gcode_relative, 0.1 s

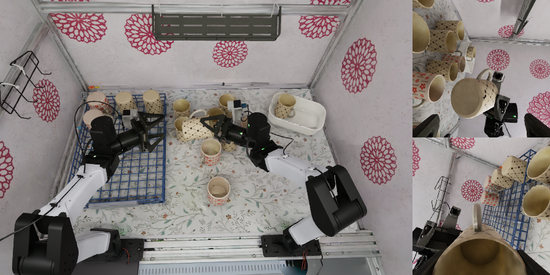R 364 -23 235, 47 87 -13, 25 -27 -93, 77. L 345 134 254, 54 -82 -19, 14 -13 98, 91. Camera -104 0 913, 52 -2 -85, -3 -100 1

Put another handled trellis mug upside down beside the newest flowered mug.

T1 G91 G1 X3.7 Y2.5 Z-2.8 A0.9 B0.4 C-0.1 S36.0
T2 G91 G1 X-1.3 Y-3.1 Z1.2 A-0.9 B0.0 C0.0 S91.8
